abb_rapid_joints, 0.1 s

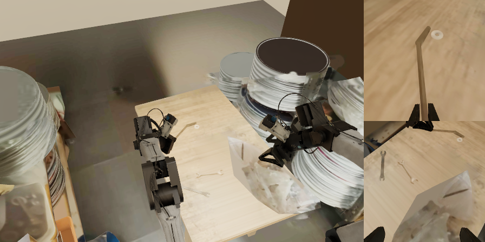R joints -2 75 59 -38 -29 -35, 335 -161 179, 52 47 -71, 67 -74 1, 84. L joints -4 156 129 -25 45 38, 617 68 13, 39 -74 -55, -87 -50 5, 11. Camera -154 320 933, 66 -25 -71, -35 -94 1
T_ROB_R: MoveAbsJ [-2.4,75.1,58.6,-38.1,-29.4,-35.2], vmax, fine, tool0;
T_ROB_R: g_MoveTo 84.4;
T_ROB_L: MoveAbsJ [-3.7,156.4,129.5,-24.8,45.1,38.1], vmax, fine, tool0;
T_ROB_L: g_MoveTo 11.3;

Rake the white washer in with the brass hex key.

T_ROB_L: MoveAbsJ [-5.7,155.1,127.8,-32.6,49.6,48.9], vmax, fine, tool0;
T_ROB_L: g_MoveTo 9.1;
